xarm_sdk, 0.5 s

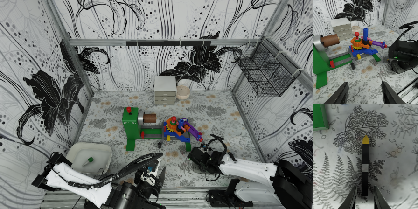R 147 -185 14, 27 -4 -96, -15 -99 0, 28. L 75 56 259, 82 -44 -36, -47 -88 0, 50. Camera -125 60 884, 64 -1 -77, -1 -100 0
right.set_servo_cartesian([146.9, -185.4, 14.4, 179.8, -15.7, -8.8])
right.set_gripper_position(253)
left.set_servo_cartesian([74.7, 55.9, 259.0, 179.9, -69.0, -28.1])
left.set_gripper_position(451)

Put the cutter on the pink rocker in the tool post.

right.set_servo_cartesian([149.7, -184.3, 14.5, 180.1, -16.5, -8.7])
right.set_gripper_position(212)
left.set_servo_cartesian([74.7, 55.9, 259.0, 179.5, -69.0, -27.8])
left.set_gripper_position(444)
